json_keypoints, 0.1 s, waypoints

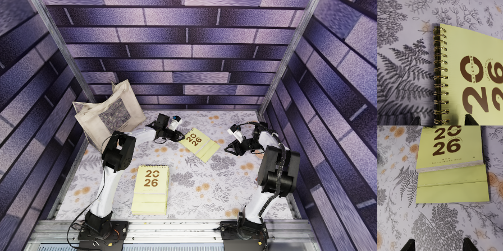R 358 -276 114, 26 70 -67, 71 -61 -35, 45. L 496 -18 23, 29 -69 -67, -62 -66 42, 42. Camera -124 -55 882, 64 -1 -77, 0 -100 1
{"right": {"points": [326.8, -359.2, 194.2, 334.9, -256.1, 125.2, 381.2, -295.3, 102.5]}, "left": {"points": [462.0, 64.0, 103.2, 477.0, -39.2, 36.0, 515.7, 2.3, 9.9]}}

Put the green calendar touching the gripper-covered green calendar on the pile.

{"right": {"points": [327.2, -358.9, 194.6, 335.0, -256.3, 125.1, 380.7, -295.1, 102.5]}, "left": {"points": [457.2, 62.5, 99.4, 476.0, -40.3, 32.8, 513.6, 1.5, 7.5]}}
